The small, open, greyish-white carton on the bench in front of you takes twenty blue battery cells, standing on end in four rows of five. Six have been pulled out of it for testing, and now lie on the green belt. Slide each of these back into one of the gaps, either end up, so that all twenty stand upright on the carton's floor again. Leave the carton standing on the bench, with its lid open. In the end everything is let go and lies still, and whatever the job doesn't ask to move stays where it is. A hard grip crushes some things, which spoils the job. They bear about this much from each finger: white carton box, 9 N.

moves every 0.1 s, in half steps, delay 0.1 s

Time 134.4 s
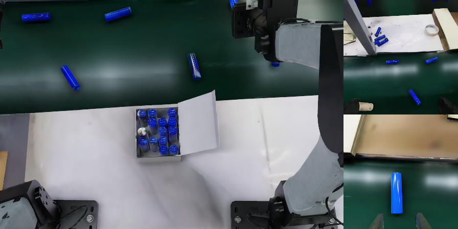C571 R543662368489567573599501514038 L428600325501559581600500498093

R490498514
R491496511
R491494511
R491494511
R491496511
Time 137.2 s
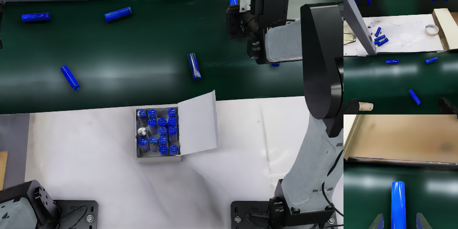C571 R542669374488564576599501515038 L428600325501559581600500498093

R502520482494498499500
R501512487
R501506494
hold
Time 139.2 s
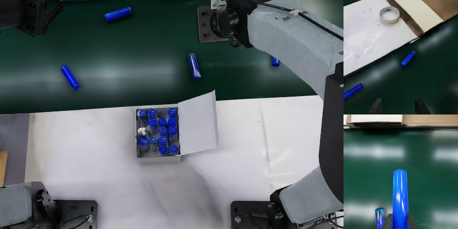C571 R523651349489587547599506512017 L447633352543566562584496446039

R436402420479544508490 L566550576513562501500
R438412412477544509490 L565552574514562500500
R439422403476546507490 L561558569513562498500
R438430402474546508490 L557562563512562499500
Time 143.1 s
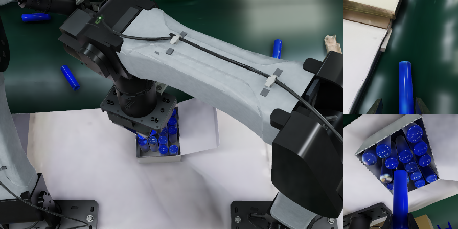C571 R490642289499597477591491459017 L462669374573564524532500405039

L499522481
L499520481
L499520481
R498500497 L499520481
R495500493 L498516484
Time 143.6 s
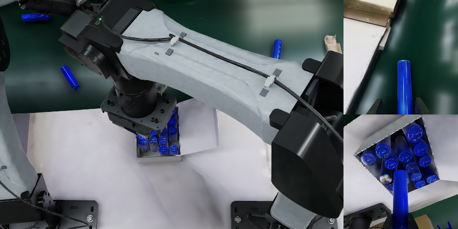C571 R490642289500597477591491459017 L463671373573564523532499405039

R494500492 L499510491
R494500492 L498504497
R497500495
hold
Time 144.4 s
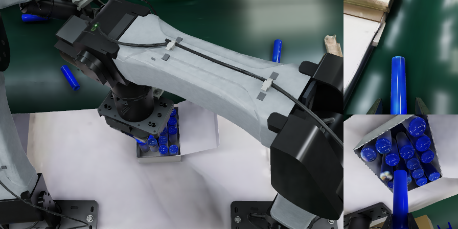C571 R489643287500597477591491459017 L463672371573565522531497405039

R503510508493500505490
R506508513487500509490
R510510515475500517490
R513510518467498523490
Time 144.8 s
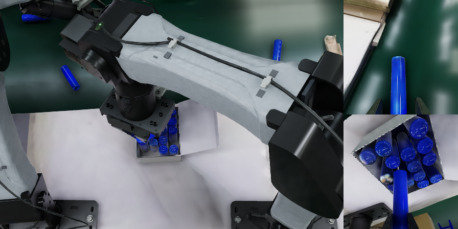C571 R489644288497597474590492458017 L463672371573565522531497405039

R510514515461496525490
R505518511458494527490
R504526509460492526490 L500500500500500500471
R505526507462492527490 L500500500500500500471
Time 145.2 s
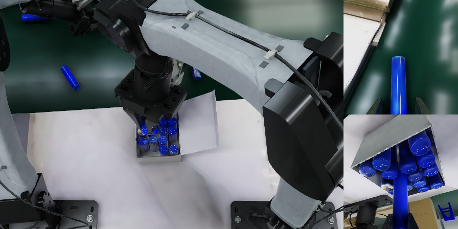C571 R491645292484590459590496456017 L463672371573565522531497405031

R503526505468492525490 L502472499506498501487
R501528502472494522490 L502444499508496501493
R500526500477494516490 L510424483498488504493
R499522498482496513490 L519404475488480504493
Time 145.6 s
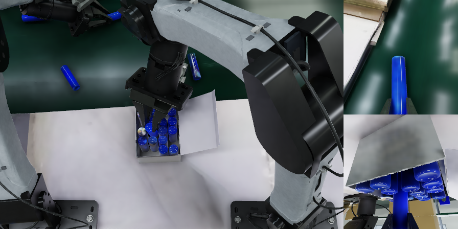C571 R492649293476581447591499458017 L463672370572565522532497405017

R498516497487496509490 L526394472479468505490
R499512498490498507490 L529396475473458507490
R499510498493498505514 L522410469466450507490
R500510500492500503513 L519420467461444508490
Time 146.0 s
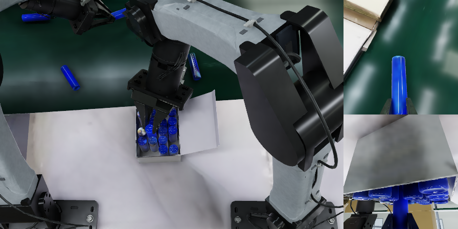C571 R492650293474578443591500459018 L467661364566571522544486411017

R504494519503498500518 L516428464460442509490
R508478536512498496509 L518430463460440509490
R527458566529496492500 L516432460463438509490
R547446591544492486500 L513434459463438509490
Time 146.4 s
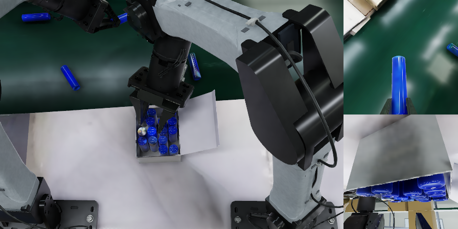C571 R492648295474579445591501459037 L471655355556581518566469431017

R574450605556492482500 L512434458464436511490
R591454607562490481500 L512436458464436511490
R606462601563488478500 L515432462466436511490
R612472600564486477500 L514426468471436511490
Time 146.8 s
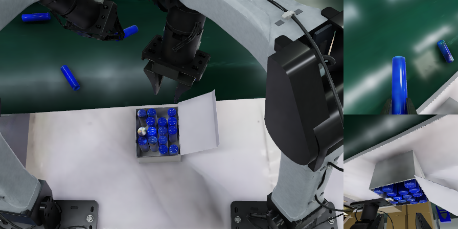C571 R502642308481591464592504460037 L473652344545589506584460462017

R617484596564486477500 L516420471475436510490
R626494585559486473500 L517422468476436512490
R632504573555488471500 L520424466476436512490
R634510569554488469500 L521428463475436513490
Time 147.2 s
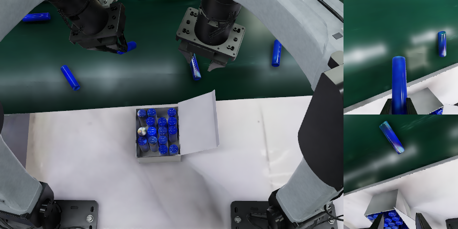C571 R518641324488599495593510465037 L476647334536593495593464497017

R636516561553488468500 L520430462474436511490
R634520555553488468500 L520434459474436511490
R633530546550488467500 L522436458475438510490
R630536538547488467500 L524436454474438511490
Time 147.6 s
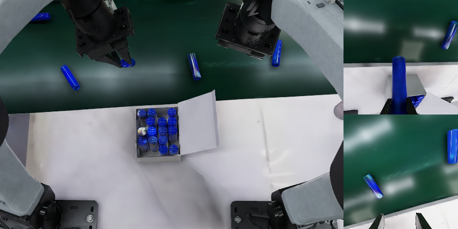C571 R537645336497596528595512470037 L479643324530594482592476530017

R621548525545488466500 L527436452474438511490
R611556515542488466500 L531438451474438508490
R587558498534490469500 L532442448474436508490
R566558485526492472500 L534444444471436508490
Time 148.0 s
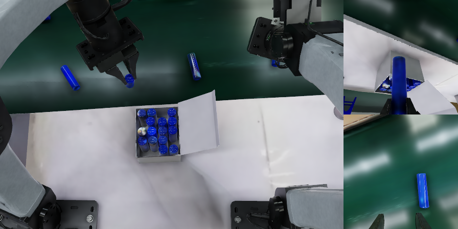C571 R554654343506582557597510476037 L482640313527591469582495557017

R541546481521492478500 L532448438469436507490
R529534482516496481500 L533456433464438508490
R519516489510498486500 L531464426463438509490
R515502494502500489500 L530470425460438509490
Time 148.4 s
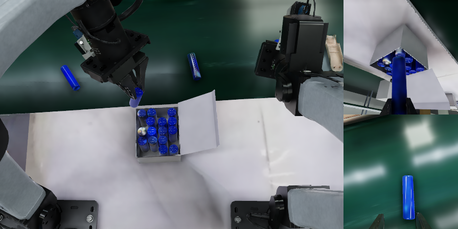C571 R559663340509573568598505481037 L487636304531587461563513577017

R514496500501502492500 L530476425463442509490
R514492502501504492500 L532482428466446507490
R516494501501504492500 L531490446475456506490
R516492501503504493500 L522494462480462502490
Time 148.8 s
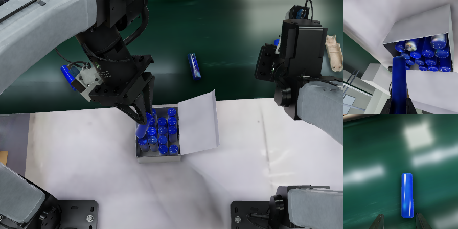C571 R559663340510573568598504482037 L491636293536580452541532585017

R511494502 L516502471485476503490
R508494501 L514506471488490504490
R506496501 L512498479493496500490
R503496500 L509492489
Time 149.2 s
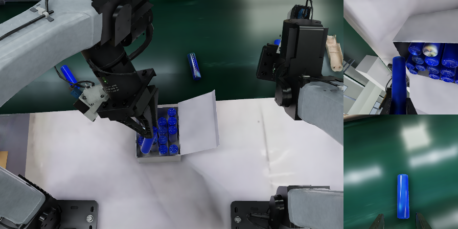C571 R561663340512572568598501481037 L493639288538577449532541586017

L507490495
L505490497
L505490497
L505492497
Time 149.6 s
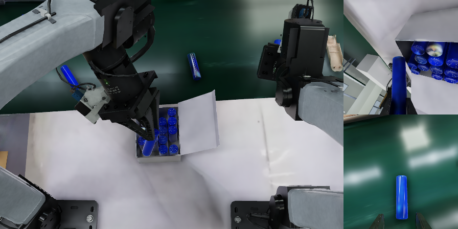C571 R561662340513572568598501480037 L493639288538577448531542585017

L502492496
L500492497
L500494500
L500494500
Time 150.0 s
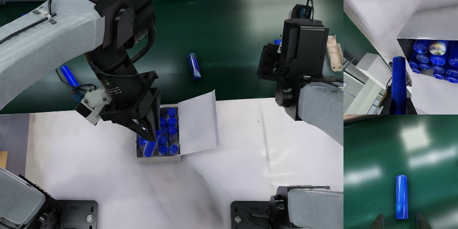C571 R561662340513572568598501480037 L494639287539576448530543585017

hold
hold
hold
hold
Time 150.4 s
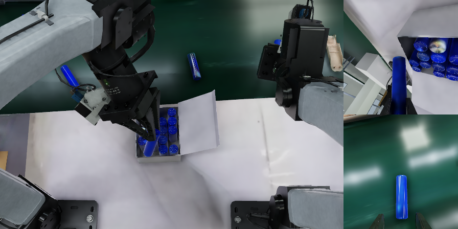C571 R561662340513572568598501480037 L494638287539576449530542586017

hold
R501512502 L501502502
R502524503 L502504503
R504538499 L503508505
R503552493491500501500 L505514507
R500550493490500500500 L505518507
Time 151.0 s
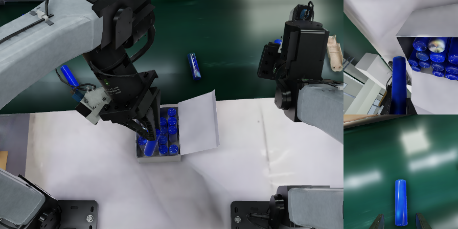C571 R562664341514569571598502480037 L494639288540577449530541586017

R499544496493498500500 L505520504
R498538494493498500500 L504520502
R498534494493498500500 L501520502495500503490
R498528494493498500500 L501518502493500505490
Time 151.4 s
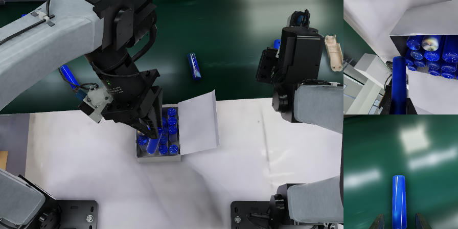C571 R562668341514570570598501479037 L495639288541577451531539587017

R497526495493498500500 L500518500493500505490
R498522494493498500500 L500516500493500505490
R498520494 L500516500495500503490
R497516495 L500516500495500503490
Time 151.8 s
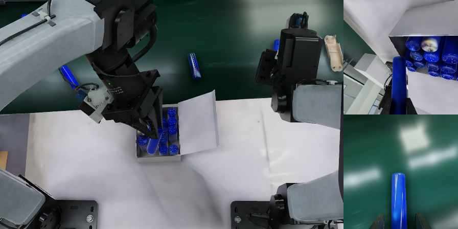C571 R562670341514571569598501479037 L495640289541577451531539587017

R497516495 L500512500495500503490
R497516495 L500508503
R497516495 L500504507
R498512497 L501502509
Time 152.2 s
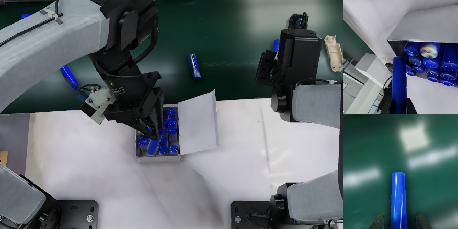C571 R562671341514571569598501479037 L495642289539576449530542586017

R496506498 L502500513
R497504500 L502496513
L504494512
L502492510
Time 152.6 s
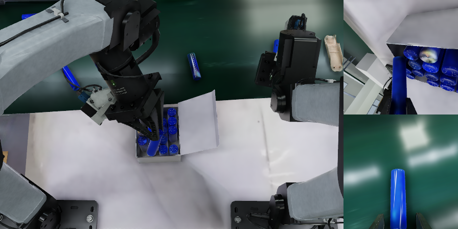C571 R562672340514572568598501479037 L495643289538576447530544585017

L502492510
L504492512
L504492512
L502492510
L502494506
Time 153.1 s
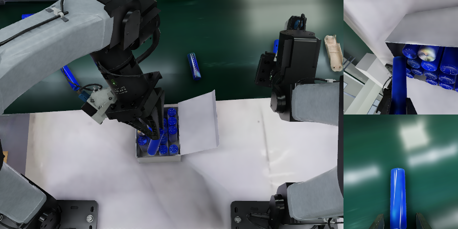C571 R562672340514572568598500479037 L495643289539576448530543585017

L501496504
hold
hold
hold
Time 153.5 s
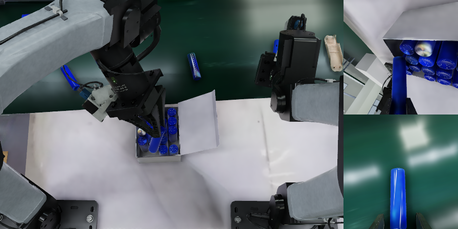C571 R562672340514572568598500479037 L496642290539576449531542585017

hold
L497508500
L494514499
L491516494506500498490
L488518489513500494490
L482518478520500486490
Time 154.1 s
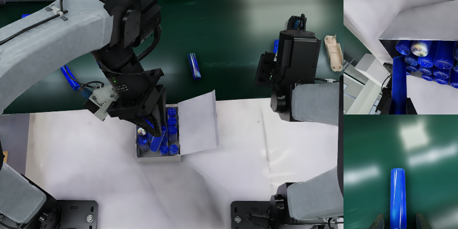C571 R562672340514572568598500479037 L496643290540577450532540586017

L481510477528500480490
L481510477531500478490
L481514477529500479490
R500498500501500502472 L482518478526498482490
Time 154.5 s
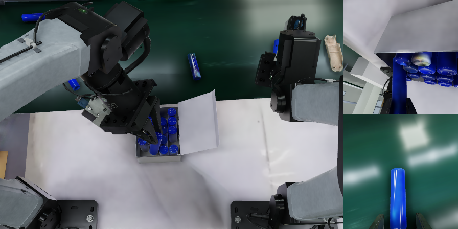C571 R562672340514572568598500479037 L494645287548579462536522591017

R500498500501500502472 L481520479523498481490
R498462504510500500486 L483524483518498485490
R499426508520502501492 L486526483514500485490
R478404513512500504492 L491522487509500489490
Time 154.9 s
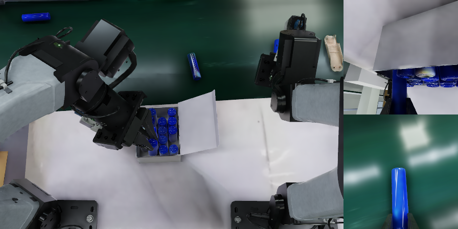C571 R562670340513571569598501480017 L492648286556579473537505593017

R456404514499496508492 L494518487506500491490
R434404515486498512490 L496512491503498493490
R427392517486504515490 L496508491
R419392506483510514490 L496504491499498496514
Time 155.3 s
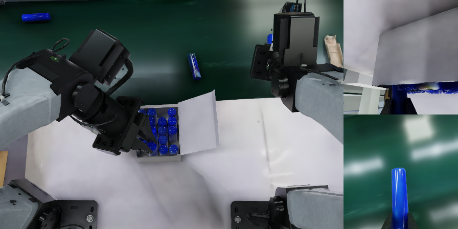C571 R554660338508580560599502484017 L492651285558578476538501593017

R416398496478516513490 L495502493499498496514
R414404485475522513490 L483486504502496506519
R413414481472526512490 L472470515503494515509
R411430465468530513490 L449460556509492530500
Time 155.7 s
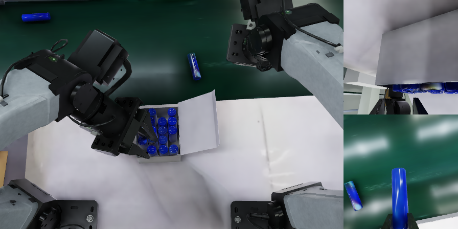C571 R539647333504592540599503483017 L491650284557578474537504593036

R411440453465530513490 L436456599520492539500
R403446446463530514490 L419476621522492548500
R398452442464530515490 L408494623519494555500
R393458438463530517490 L401504624517494559500
